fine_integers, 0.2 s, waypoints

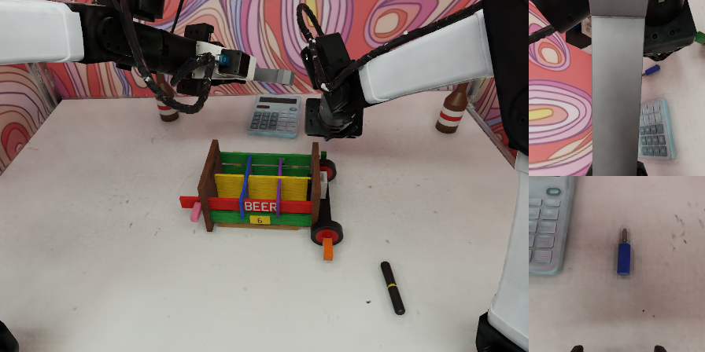R 460 -153 88, 69 -7 -72, -11 -99 0, 39. L 408 18 235, 47 -74 -48, -52 20 -83, 20. Camera -127 -34 495, 74 2 -68, 0 -100 -3
46048,-15346,8756,28734,-1582,11583,3855,40833,1842,23487,-11343,23491,-15418,1980

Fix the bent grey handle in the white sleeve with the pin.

46612,-15699,9188,28328,-2060,11965,3956,40823,1828,23486,-11339,23495,-15419,0
